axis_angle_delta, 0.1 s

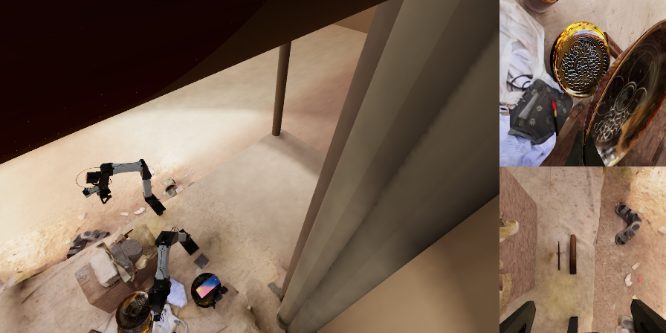R 277 -277 466, 49 -2 -87, -2 -100 1, 92. L 384 449 214, 58 -26 -77, 67 -38 64, 3. Camera 201 1102 1818, -47 -48 -74, -72 70 0

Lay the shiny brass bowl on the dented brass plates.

right position: 0.0 0.0 0.0
left position: 3.5 -1.2 -7.1; rotation: -0.20 0.70 0.69 10.8; gripper: 0.0
